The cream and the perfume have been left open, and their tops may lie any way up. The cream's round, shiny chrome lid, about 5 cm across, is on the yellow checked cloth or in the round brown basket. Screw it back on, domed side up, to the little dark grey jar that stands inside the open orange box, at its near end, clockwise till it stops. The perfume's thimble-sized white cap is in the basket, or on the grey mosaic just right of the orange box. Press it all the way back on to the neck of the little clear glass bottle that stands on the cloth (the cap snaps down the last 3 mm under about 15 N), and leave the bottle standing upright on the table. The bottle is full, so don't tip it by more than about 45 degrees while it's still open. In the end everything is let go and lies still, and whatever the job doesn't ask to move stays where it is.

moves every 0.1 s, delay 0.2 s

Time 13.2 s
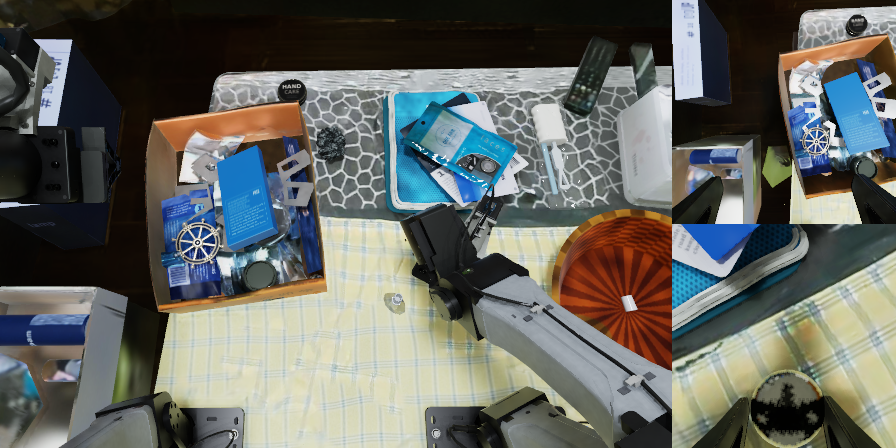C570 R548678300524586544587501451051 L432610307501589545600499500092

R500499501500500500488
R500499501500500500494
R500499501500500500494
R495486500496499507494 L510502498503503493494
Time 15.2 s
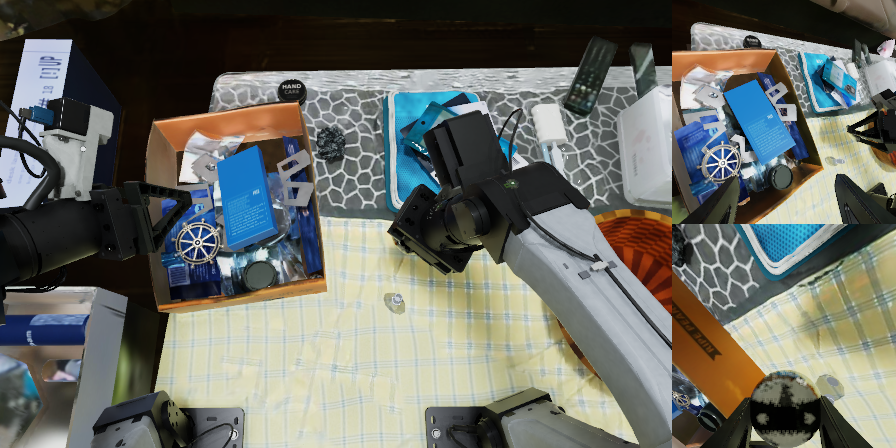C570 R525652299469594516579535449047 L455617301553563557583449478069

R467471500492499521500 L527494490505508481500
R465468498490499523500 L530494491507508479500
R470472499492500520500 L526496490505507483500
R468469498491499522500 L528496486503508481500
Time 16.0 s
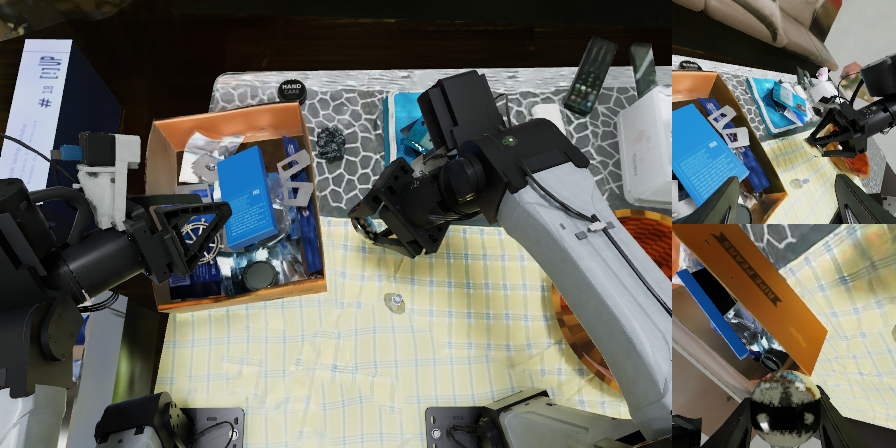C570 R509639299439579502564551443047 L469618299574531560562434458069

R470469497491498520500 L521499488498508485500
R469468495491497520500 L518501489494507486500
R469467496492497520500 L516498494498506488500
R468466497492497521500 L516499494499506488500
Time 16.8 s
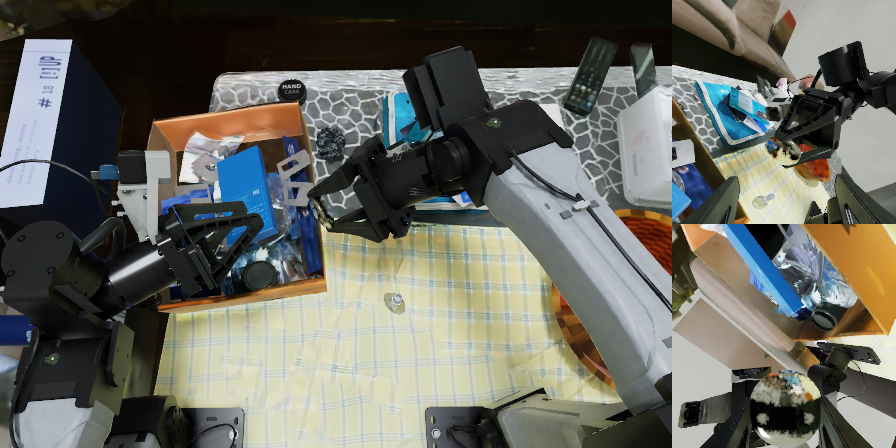C570 R496628300418557492547559435047 L478618297585508553539424448069

R483478495495497512500 L507502500497503495500
R484480495495497511500 L505502501498502496500
R485481494495496510500 L505501501498502496500
R486483493495496509500 L505501501499501497500
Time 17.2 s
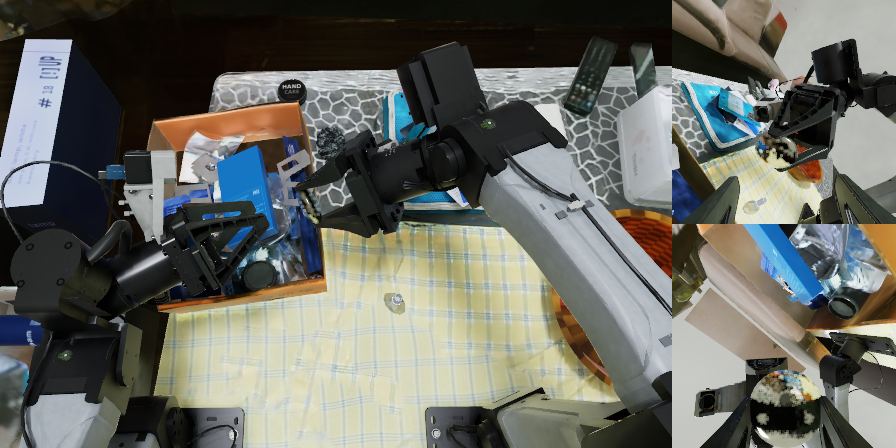C570 R492624300414550491542561433047 L480617297586503550534423446069

R486483494495496509500 L505501501499501497500
R488484495496497508500 L504501501
R491487494497497507500 L502500501
R493489494498497505500
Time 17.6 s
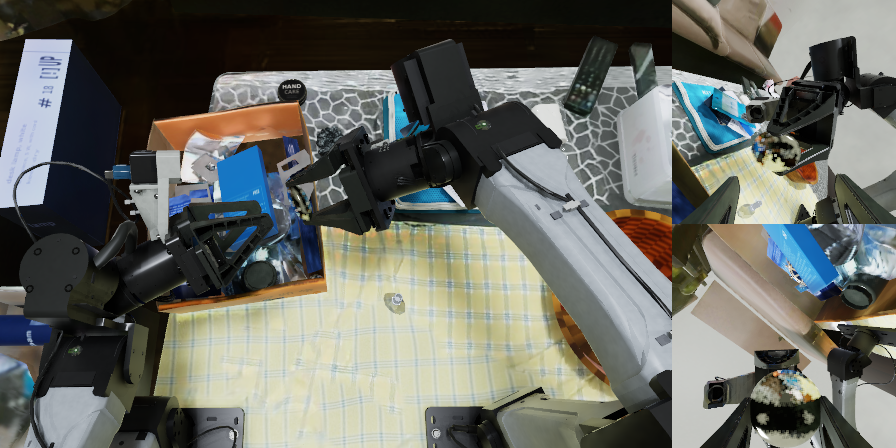C570 R489622300411545490539561431047 L482617297587500549530422446069

R494491493498497505500
R494491493498496505500
R494491493498496504500
R495493494499497503500
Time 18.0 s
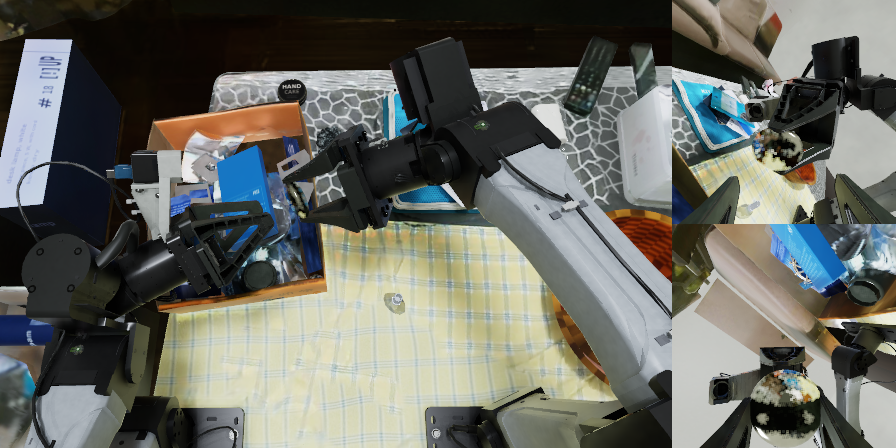C570 R489621300410543489538561431047 L482618297587500549530421447069

R497495497499498502500
R498496499
R499497500
R500498501
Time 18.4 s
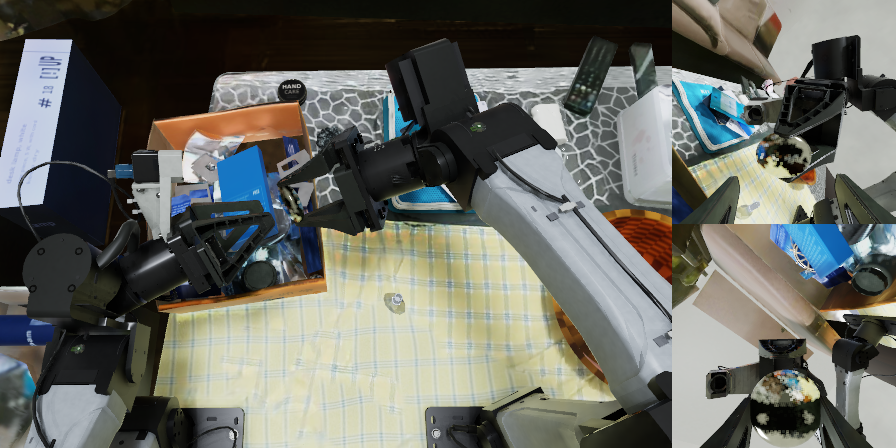C570 R487619299409540486538562431047 L482617297587500549530421446069

hold
hold
hold
hold
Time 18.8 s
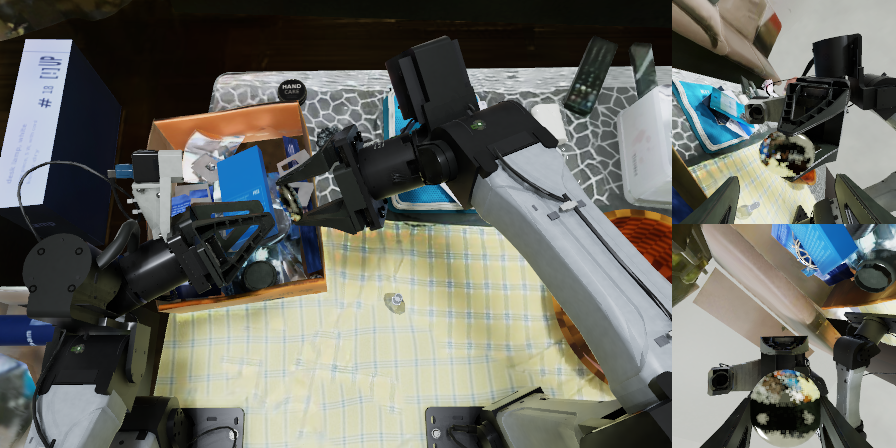C570 R487618299409540486538562431047 L482617297587500549530421446069

hold
L505501504499501500500
L508501506498501499500
L509500508
L505497507
L504495506
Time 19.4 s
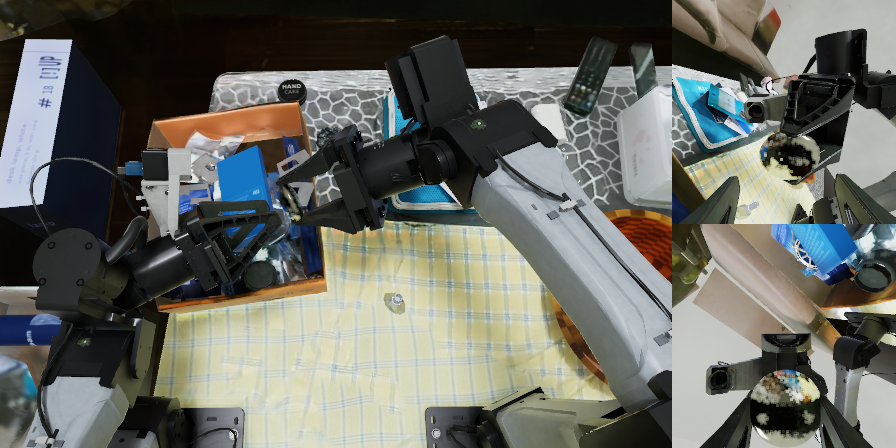C570 R487618299409540486538561431047 L484619298588500547528420447069

L505493506
L506492506
L505492507
L504490507
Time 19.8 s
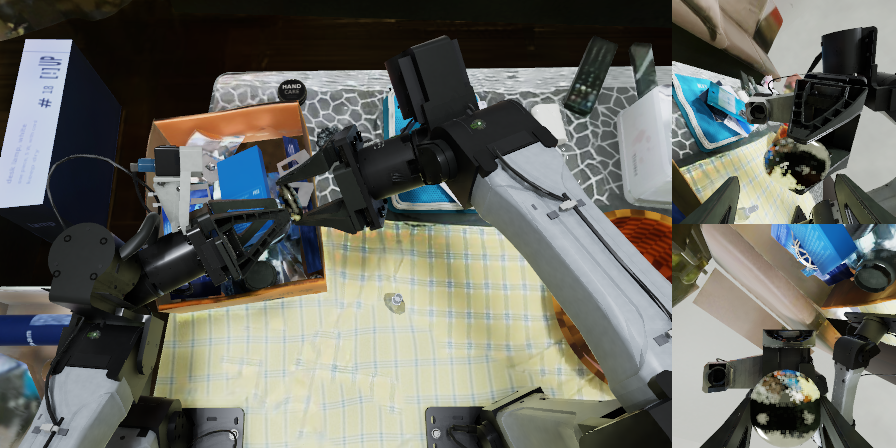C570 R487619299409540486538561431047 L486620299588501547528419449069

L503489506
L502487505
L501486504503499499500
L500486503503500499500
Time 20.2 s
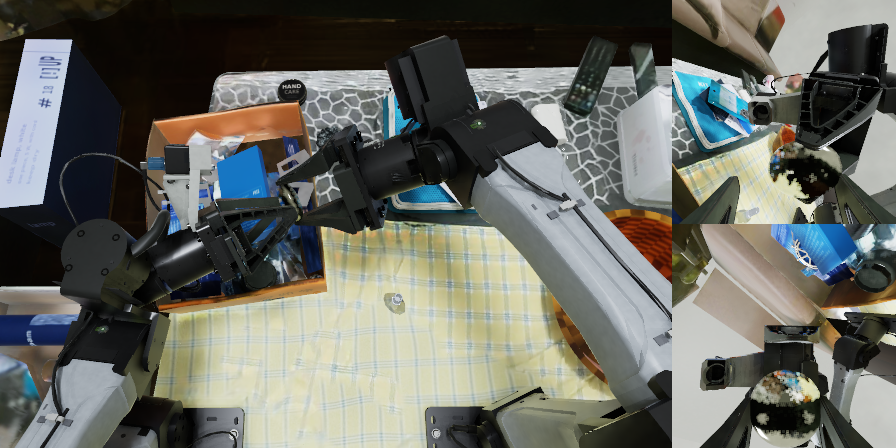C570 R487619299409540486538561431047 L488621300588502547529418450069

L500486503503500499494
L500486503503500499494
L500487503503499499488
L499490502502499499488
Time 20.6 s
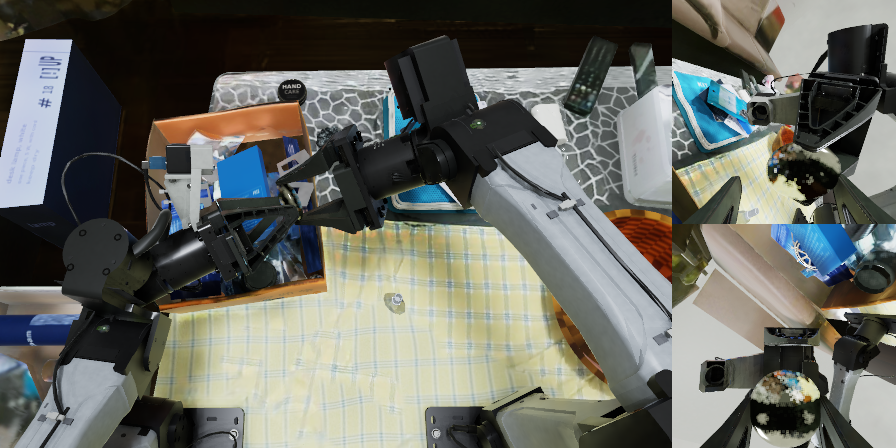C570 R487619299409540486538561431047 L488621300588502547529418450065

L499494501502500500488
L500496501501500500488
L499498500501500500488
L499498501501499500488
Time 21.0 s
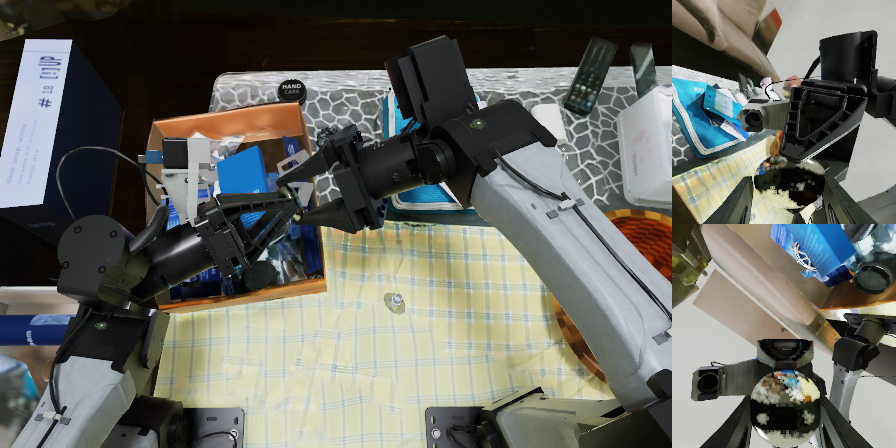C570 R487619299410540486538561431047 L488618301588500547528419448048

L499499501501499500494
L500499501500500500494
L499499501500500500494
L500499500501500500504
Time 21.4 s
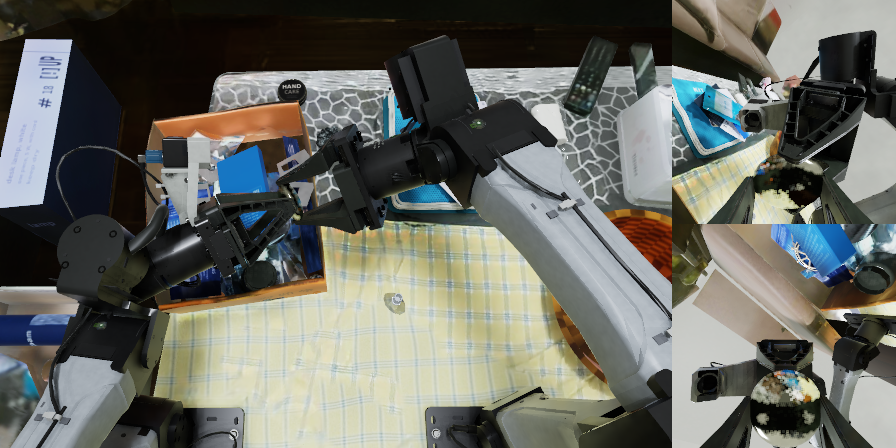C570 R487619299410540486538561431047 L488618301588500547528419448047

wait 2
R500499499500500501521
R500499499500500501521
R500500499500500500513
L500502500
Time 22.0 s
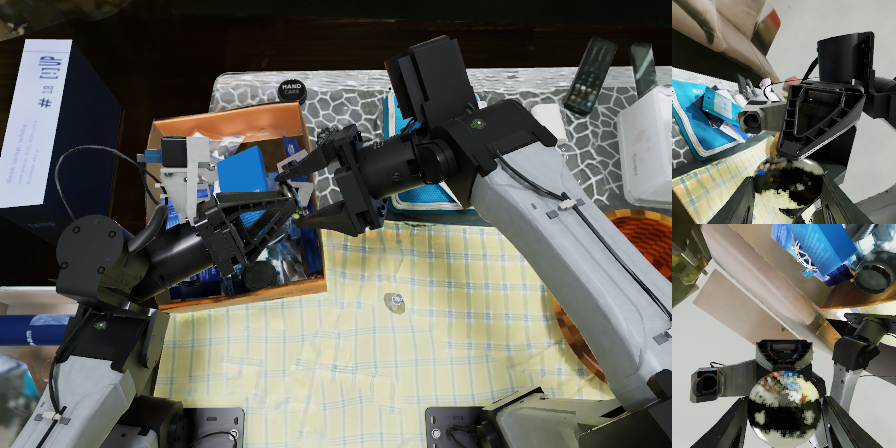C570 R487619299409540486538561431060 L488618301588500547528420447047

L500502499
L500502499
R515500504507503497500 L497503498496499504500
R529498507513505495500 L493504496492497508500
R529497507514504495500 L493498496497498508500
R533501505519504494500 L491492497502497510500
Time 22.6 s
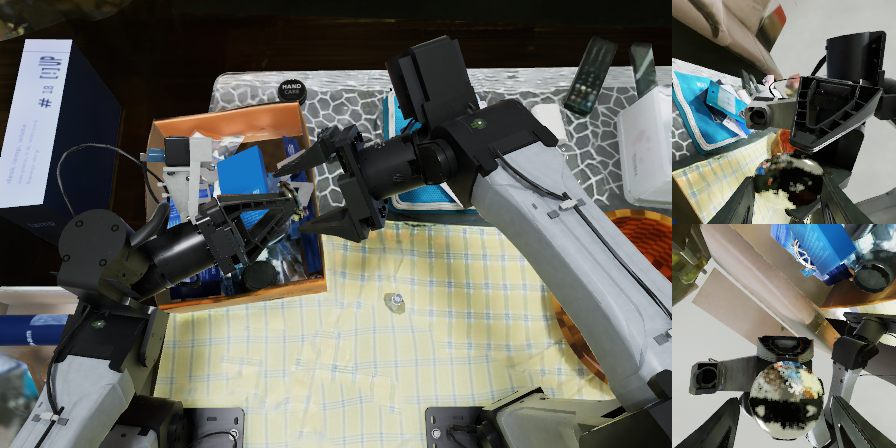C570 R489619299410541487538562431067 L488621301588506547530416455047

R536508502521505492500 L490500497497496513500
R531510500517504492500 L491502498498497511500
R533515496517504491500 L491501500501497512500
R537521495517504490500 L492506500497496514500
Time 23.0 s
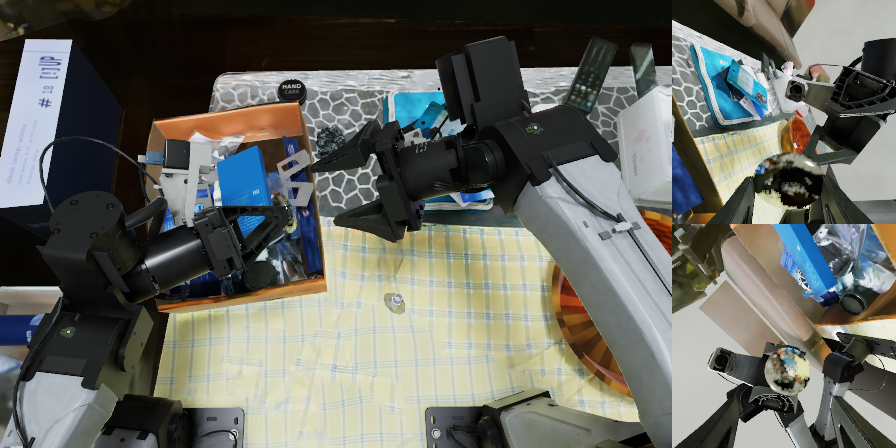C570 R499618300411546499537571441067 L486622298585521548540415466047

R533520496514504491500 L493506500498497513500
R534519496515503489494 L494505501498497513500
R537522494515502487494 L495509500495497514500
R535521494513502487488 L497511500495498513500
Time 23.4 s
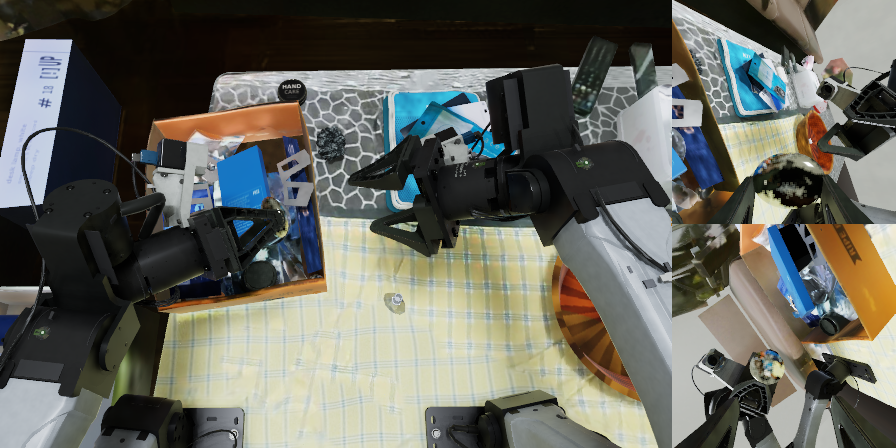C570 R509621299415551511540578451066 L483623297580534549552419473047

R536521495514501486488 L496512501494497514500
R538522494515501485488 L495513499492497515500
R535522494513501486488 L495512500493497513500
R536521493513500485488 L494512501494497513500
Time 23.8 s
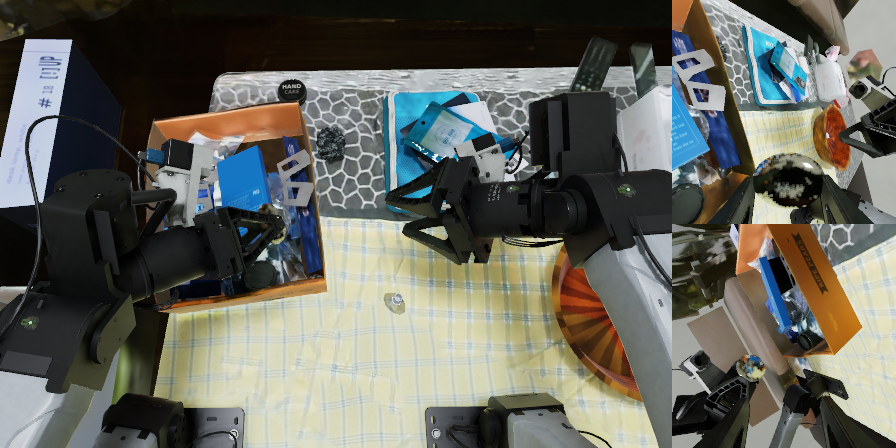C570 R520625298421557521547579460050 L482627296573550547563424483047

R539522492512499483488 L494513499492497514500
R537522492510499484493 L495512498492497513500
R538522492510498483500 L495512499492497513500
R540523491510497482500 L494513498491496513500
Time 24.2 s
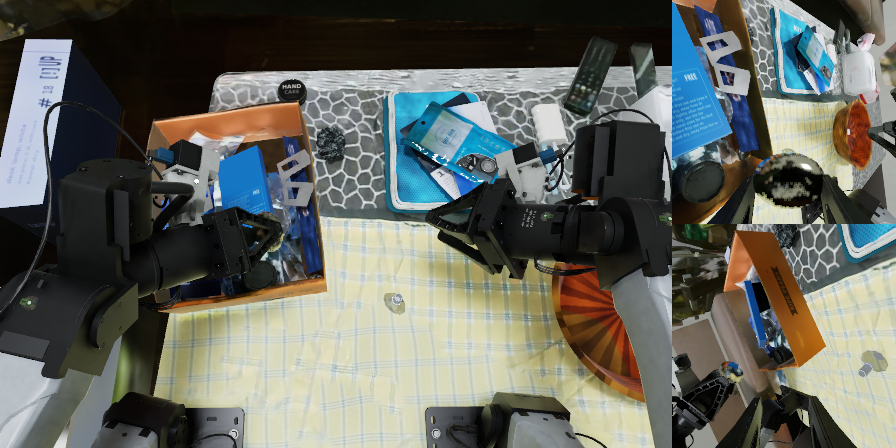C570 R532630296429564531556577469034 L481631295563564543573432493047

R538523491509497482500 L495512499492496513500
R538523490508495481500 L494513498491496513500
R540523489507495481500 L493513498490495513500
R539523489507495482500 L493513498490495512500
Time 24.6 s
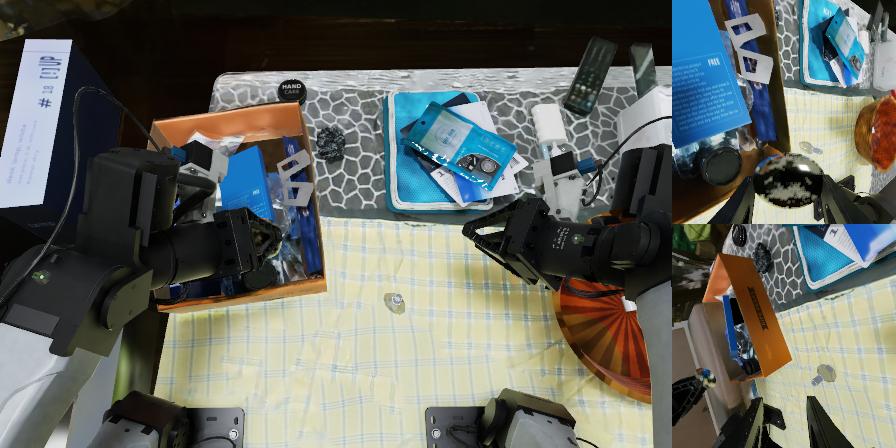C570 R544634294440570538567570476033 L479635295553576537582443501047

R539523488505494482500 L494511498491495512500
R539523487503493481500 L494512497490495513500
R540523487502492481500 L494513497490495513500
R541526486500492481500 L494513497490494513500
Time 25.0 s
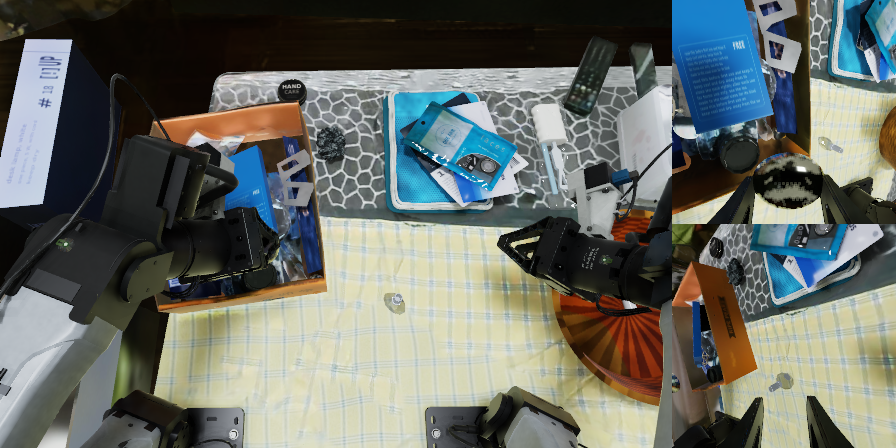C570 R557639293452576544578560483033 L478639293541587529589455510047

R541528485498492482500 L493513497490494513500
R541527485498492482500 L493512497490494513500
R541526486497491483500 L493512497490494513500
R542526487495490484500 L494512497490495513500
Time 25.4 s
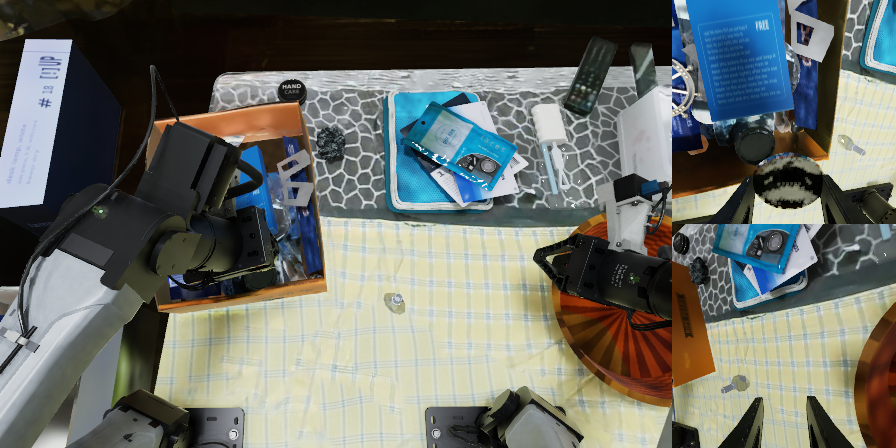C570 R571644290465582545589544488033 L477643292528594519593469517047

R542526486494490485500 L494512497490495513500
R530519489495492489500 L495509497493496509500
R531516489495492488500 L495509498494495509500
R536516490495492487500 L496510497493495511500
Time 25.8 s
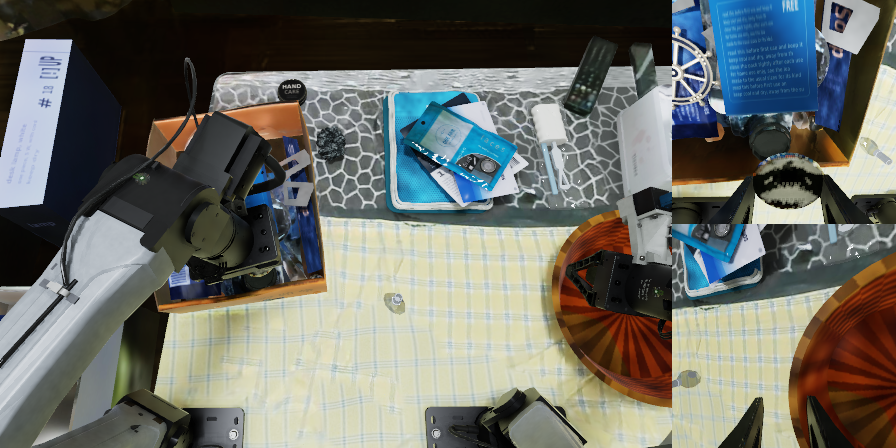C570 R583651287474588541595531494033 L475646292515598509596483523047

R544518489494492485500 L497512497490495513500
R533513492495493488500 L496510497492496510500
R534511491494492489500 L496506498496497506500
R538512491493491490500 L497502498499498503500
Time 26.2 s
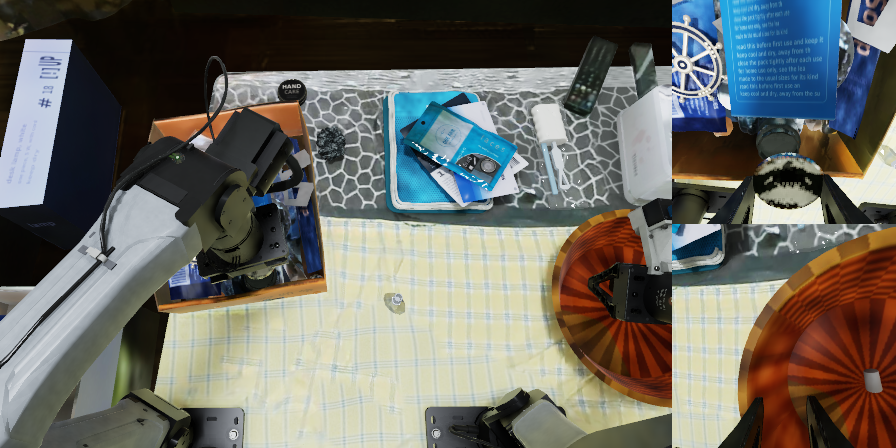C570 R593656285482591537598519500033 L475649291505600502596495527047

R543514491492491490500 L498501497
R534512491493492492500 L498501497
R527513492494493492500 L499501497
R522515494495494493500 L499501497
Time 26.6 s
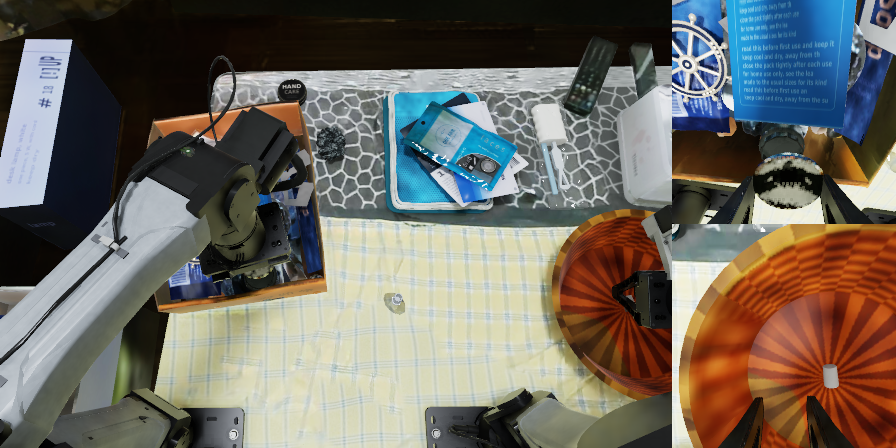C570 R604660283487594531599511507033 L474650292502600501596497528047

R518516494494495494500 L499501498
R514516493494496496500
R511514493494497497500
R509514492495498498500
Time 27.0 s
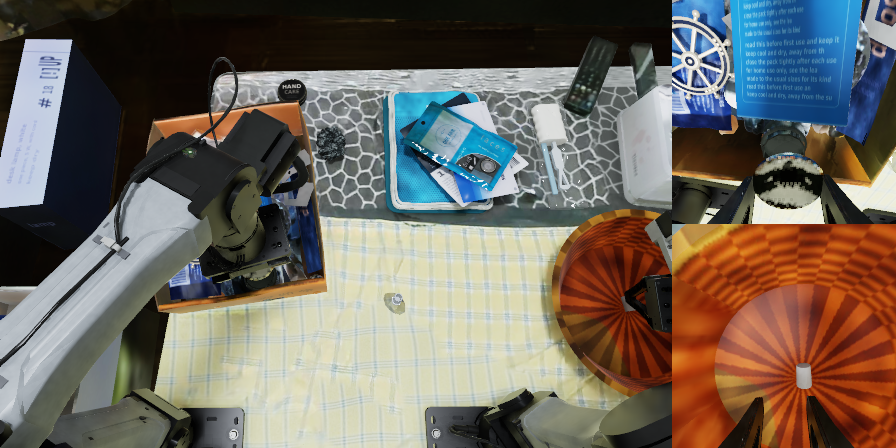C570 R610663282492596527599504513032 L474650291501600500596499529047

R508514492495499498500
R507514492495499498500
R505516492494499499500
R503516491494499501500
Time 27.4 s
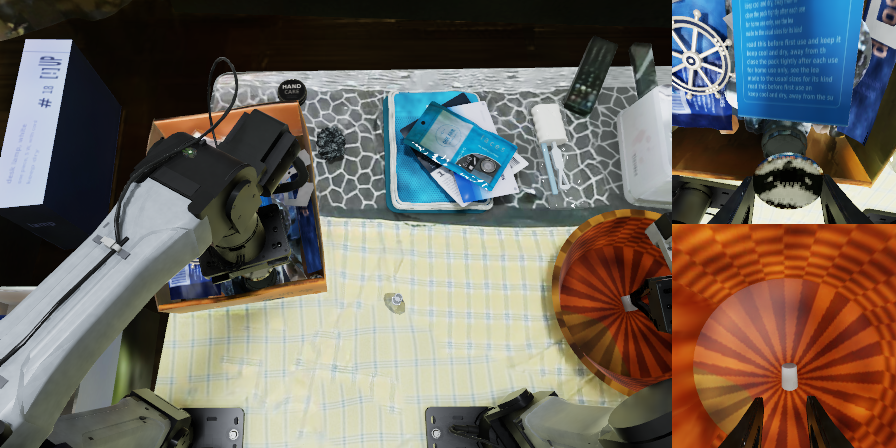C570 R613665282496597526599500517032 L474650291501600500596499529047

R500515491495500502500
R499512492496500502500
R499510492496501501500
R498510492496501502500
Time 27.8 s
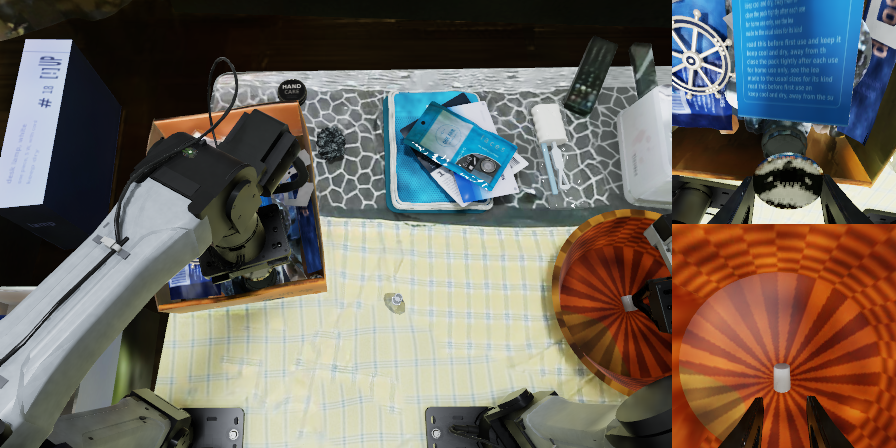C570 R615667282497597524598499518032 L474650291501600500596499529047

R498510492496501502500
R498510492496501502500
R498508493497501502500
R499505496
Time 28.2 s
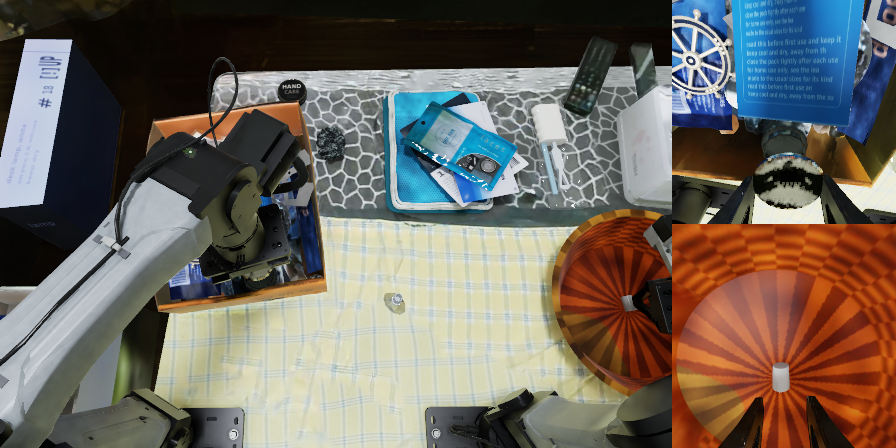C570 R615668282497597523598499518032 L474650291501600500596499529047

R499502498
hold
hold
hold
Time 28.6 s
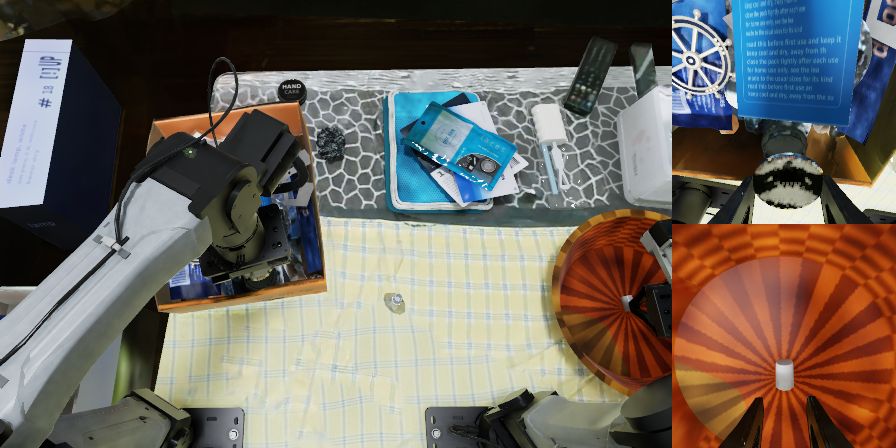C570 R614669280496598521598501518032 L474650291501600500596499529047

hold
L500504498
L500508496
L499512495499497501500
L499513497500495500500
L499512499501489500500
L499511498501484500500
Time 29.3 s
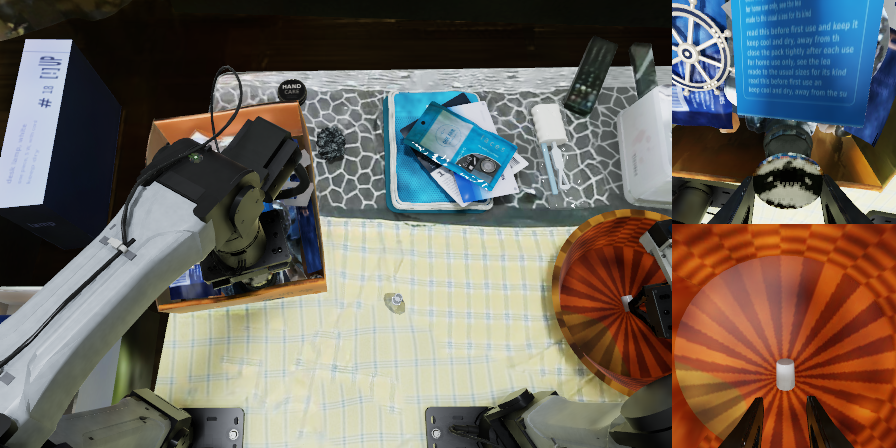C570 R614669280496598520598501518032 L474652290500600498596500530047

L498510498501480500500
L498509498501478499500
L498508498501478499500
L498507498501478499500
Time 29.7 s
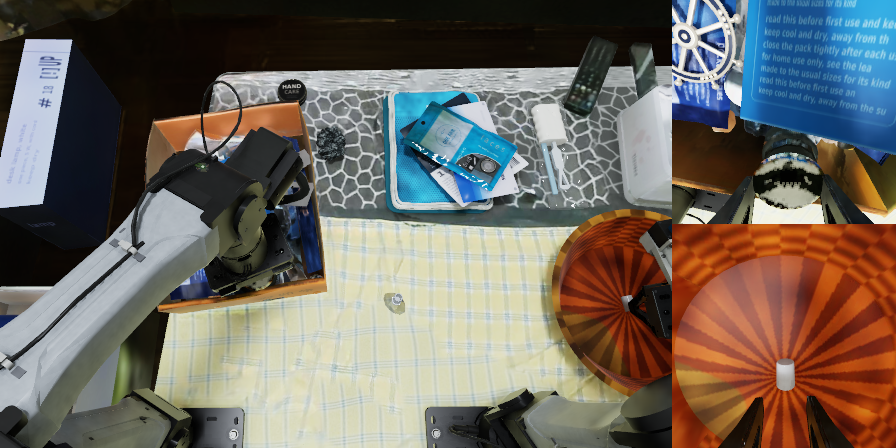C570 R614669280496598520598501518032 L473656289500600498590501543047

L498504498501483499500
L498505498501483499500
L498508497501482500500
L497508497500485500500
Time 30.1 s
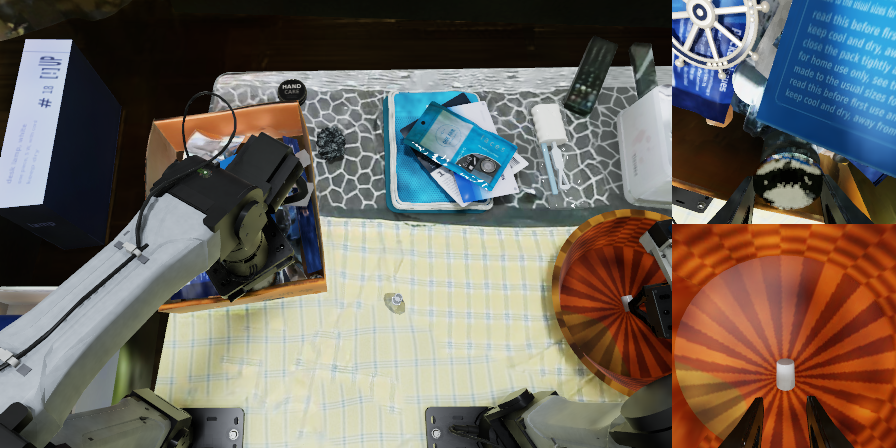C570 R614669280496598520598501518032 L473658289500600499581500559047

L497504497500490500500
L497502498500495500500
L497501498500497500500
L497501497
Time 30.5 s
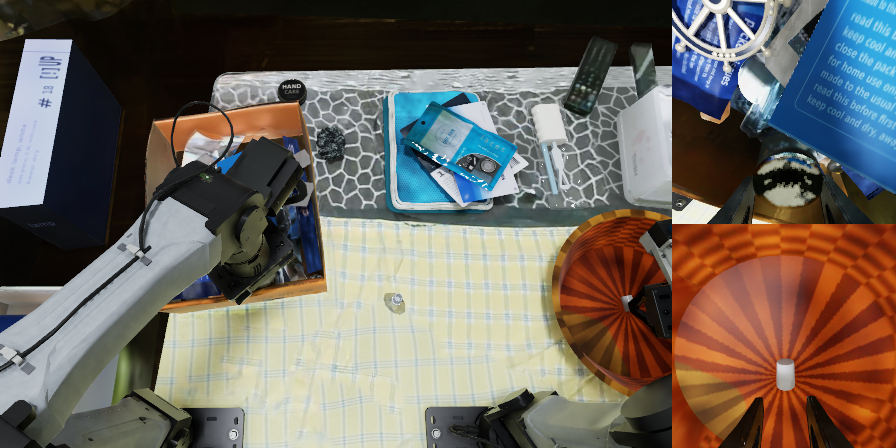C570 R614669280496598520598501518032 L474660289501600500573500568047

L497501498
L497501498
L498501497
L498502497
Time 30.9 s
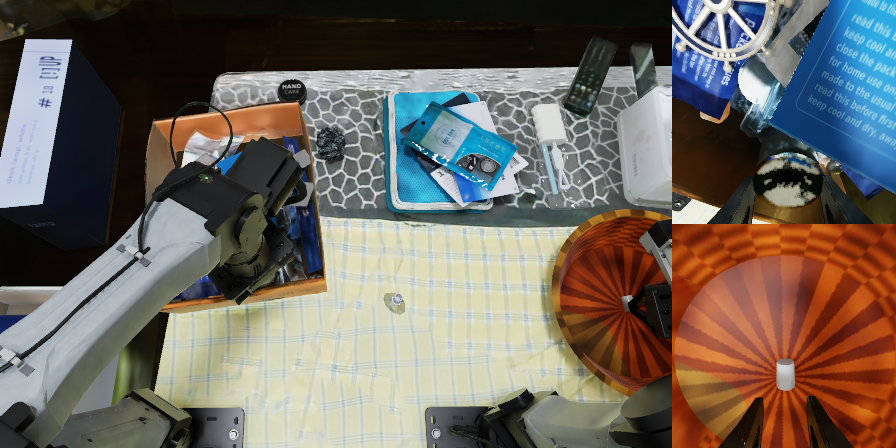C570 R614669280496598520598501518032 L474660289501600500573499569047

L498502497
L498502497
L498502497
L498502497
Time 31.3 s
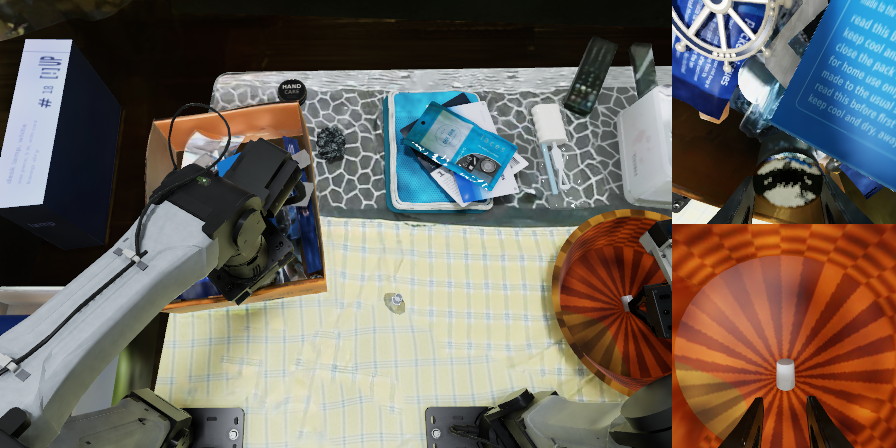C570 R614669280496598520598501518032 L474659289501600501573498569047

L499502497
L499503499499507501506
L500504500499515501500
L500504500499523501500
L500503500499530502500
L500502500499533502500
L500502501499535502500
